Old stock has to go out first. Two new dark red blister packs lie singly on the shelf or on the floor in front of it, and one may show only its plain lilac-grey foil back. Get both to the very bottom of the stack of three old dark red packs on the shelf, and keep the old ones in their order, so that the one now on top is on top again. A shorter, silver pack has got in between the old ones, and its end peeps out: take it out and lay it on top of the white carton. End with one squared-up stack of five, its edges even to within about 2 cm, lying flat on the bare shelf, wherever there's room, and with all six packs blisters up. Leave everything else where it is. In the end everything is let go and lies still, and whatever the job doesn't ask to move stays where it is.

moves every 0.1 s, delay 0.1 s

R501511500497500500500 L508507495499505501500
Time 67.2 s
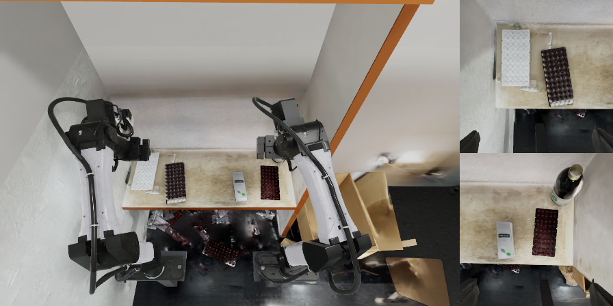C556 R533657364499588548600501501092 L422659363502590544600497501092

R502521500494501500500 L515513490498510502500
R502534501491501500500 L524519485497515504500
R503538503491502501500 L528517483499519506500
R503533503492501501500 L523511485501517506500
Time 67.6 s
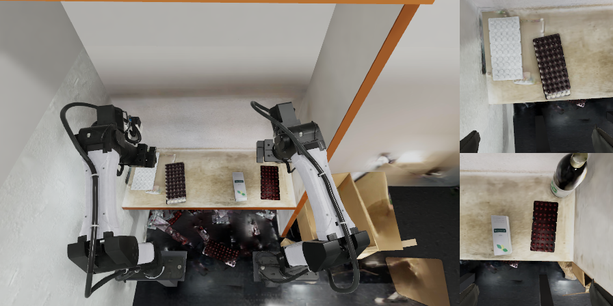C556 R534667363500592540600500500092 L429667359506593537599498489092

R503533502491501501500 L522513485500517506500
R503536502491501501500 L523516484500518506500
R503532502492501501500 L521514486500516506500
R503535502491501501500 L521514485500517506500
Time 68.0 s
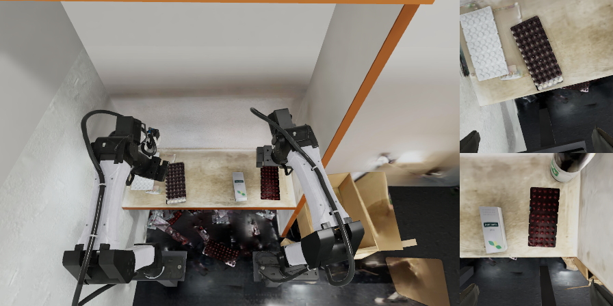C556 R535678363501595530600500497092 L437674353509594532596501471092

R503536502491500501500 L523517485500518506500
R503533501491500501500 L520515486500516505500
R503535501490500501500 L521515486499517505500
R503536502491500501500 L523517485499518505500
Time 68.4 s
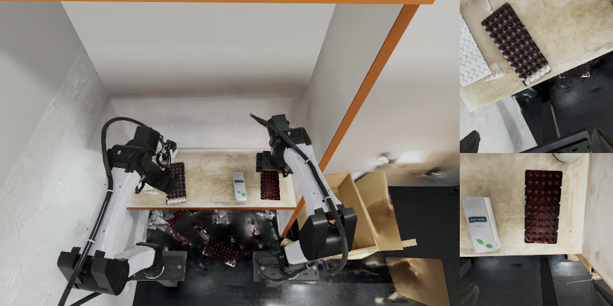C556 R536689364501598520600499496092 L444680348510596526589503455092

R503533502492500501500 L521515487500516504500
R503535501491500501500 L521516487500516505500
R503537501490501501500 L523517486500518505500
R503533500491500501500 L520515487500515504500
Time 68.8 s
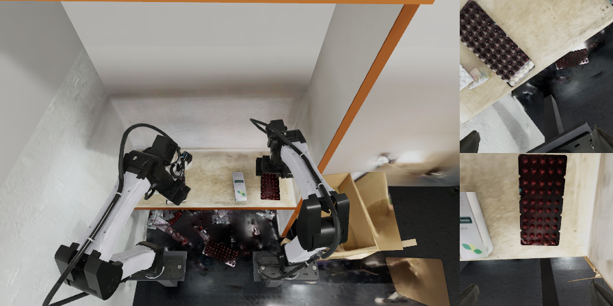C556 R538702364502600508600499494092 L454689342510598519577505436092

R503534500491500501500 L520516486500515504500
R503534502493500502500 L523518486499517504500
R503530502494500501500 L520516487499515503500
R502530501495500501500 L521518487498515504500
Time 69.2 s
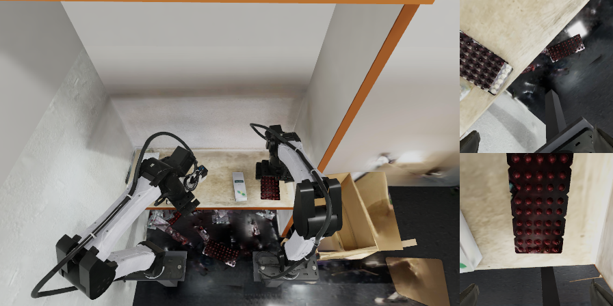C556 R538712365501600500600499493092 L460694338509598515565506425092

R502530503 L524522486498516505500
R502526502 L522520488497514504500
R502523500497499501500 L521521487497514504500
R502520502 L524522486497516504500
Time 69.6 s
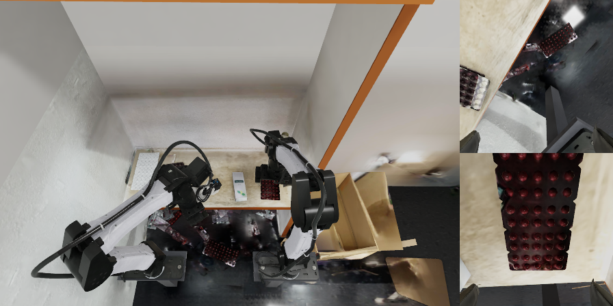C556 R539720366501600499600499492092 L468701333507599510551505414092

R502517502 L521520486497515504500
R501511499 L522520486497515504500
R501506499 L525521485497517504500
R501504500 L522520486497516504500
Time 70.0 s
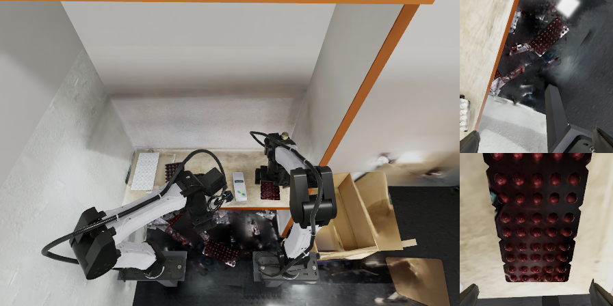C556 R539723366501600498600499493092 L476708328504600505536503407092

R500504500 L521523485496516504500
R500503500 L523525485496517503500
R501503500 L520522486497515503500
R501503500 L513527488497512502500
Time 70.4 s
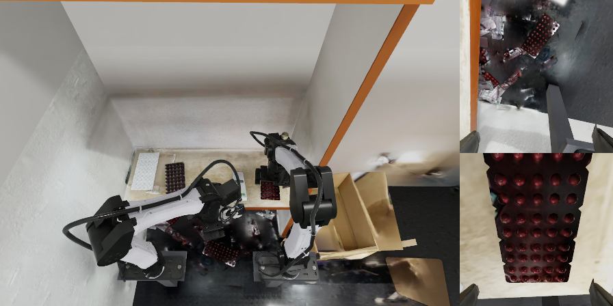C556 R539723366501600498600499493092 L483716324498600501520502402092

R501503500 L511533491498510501500
R501503500 L508535492497508502500
R501503500 L503538492497506502500
R500503500 L502539495498504500500
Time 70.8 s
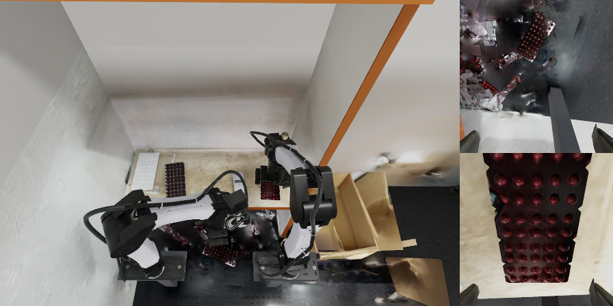C556 R539724366501600498600499493092 L486729323498600501514501401092

R500503499 L500542494498503500500
L499530494497503501500
L498529494497503501500
L502533496498503499500
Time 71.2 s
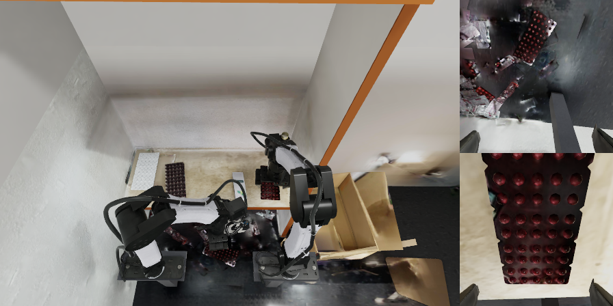C556 R539724366500600498600499493092 L486739323498600501514501401092

L500541495498503500500
L497531493497503501500
L498530494497503501500
L502533496498504499500
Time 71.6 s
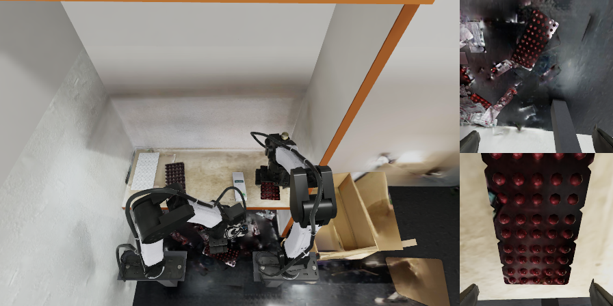C556 R539724366500600498600500493092 L486752323498600501513501401092

L501541496498504500500
L497531493497504502500
L499530496497507501500
L504533500498510499500
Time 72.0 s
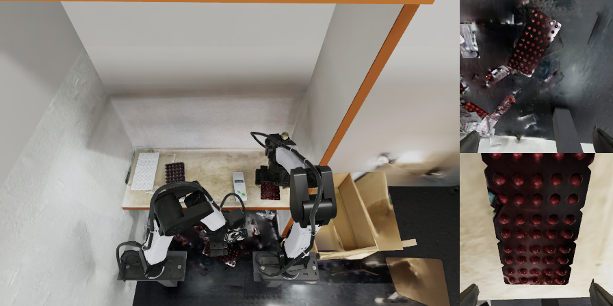C556 R539724366500600498600500493092 L486763323497600501511501401092

L503541500498513500500
L502529499498510501500
L507528503498513499500
L516530510500515496500
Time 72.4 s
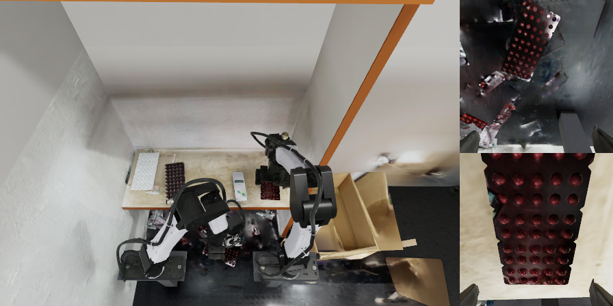C556 R539724366500600498600500493092 L485776322495600500499500400092

L517538511500518497500
L510528507499514499500
L510528508499514498500
L513532512500515497500
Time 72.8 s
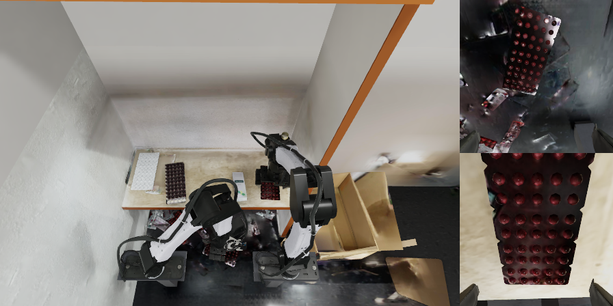C556 R539724366500600498600500493092 L487787324495600500485499401092

L513540513499517497500
L508529509499514498500
L508529508499513498500
L511531508499511497500
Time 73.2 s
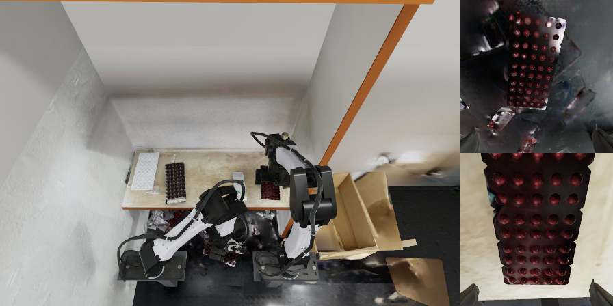C556 R539724366500600498600500493092 L487796325495600500473498404092

L511534508499510497500
L506529506499509498500
L507519505499506498500
L508515505499504497500
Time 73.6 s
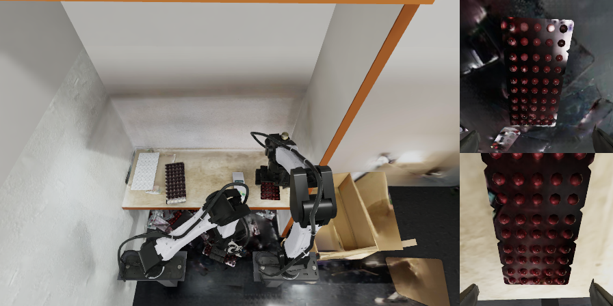C556 R539724366500600498600500493092 L488807326495600499465498406092

L508514506500503497500
L507515504500502497500
L505513503
L505512504
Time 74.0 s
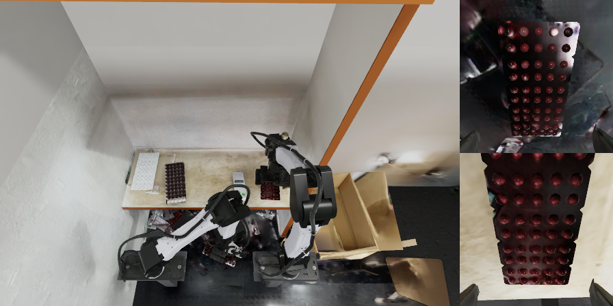C556 R539724366500600498600500493092 L488810326496600500464498407092

L506511504
L507511504
L506511504
L506508504
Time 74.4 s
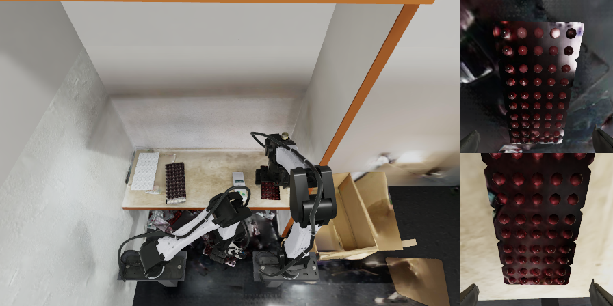C556 R539724366500600498600500493092 L489813327496600500464498407092

L505505504
L506504504
L506503504
L506503504
L505503504
L505503504
L505503504
L505503504
L505503504
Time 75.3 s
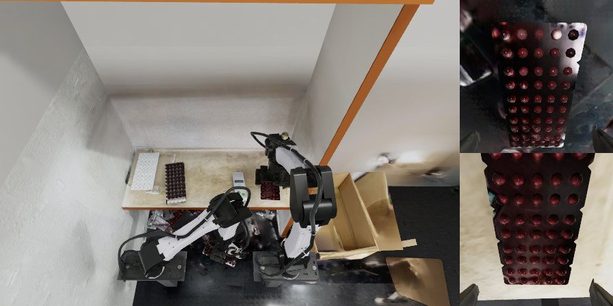C556 R539724366500600498600500493092 L489814327496600500463499407092

L504502503
L503501501
L502501499
L502501499
